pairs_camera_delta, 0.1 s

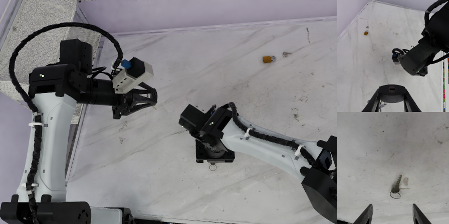R 131 135 806, 7 44 90, 100 -1 -7, 54. L -43 -37 650, 88 6 46, 19 86 -47, 32. Camera 848, -21 -42 -88

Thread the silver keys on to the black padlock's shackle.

R: position x=+4 y=+5 z=+5 rotation rx=-0.7 ry=+1.0 rz=-0.4 grip=+1 | L: position x=+0 y=+0 z=+0 rotation rx=+0.0 ry=+0.0 rz=-0.1 grip=-32
